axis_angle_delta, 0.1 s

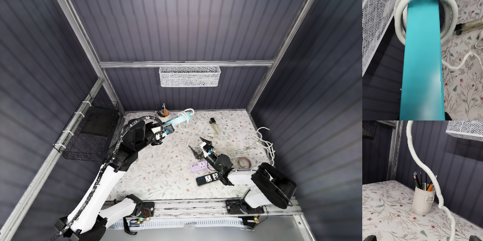R 299 -45 214, 75 64 13, 62 -76 21, 80. L 292 126 397, 76 -53 -38, -61 -37 -70, 30. Camera -86 49 912, 63 -1 -78, -2 -100 -1

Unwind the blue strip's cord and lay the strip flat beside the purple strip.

right position: 3.8 1.1 0.6; rotation: -0.77 -0.64 0.00 8.4; gripper: 7.0
left rotation: 0.76 0.50 0.41 0.1; gripper: 0.0
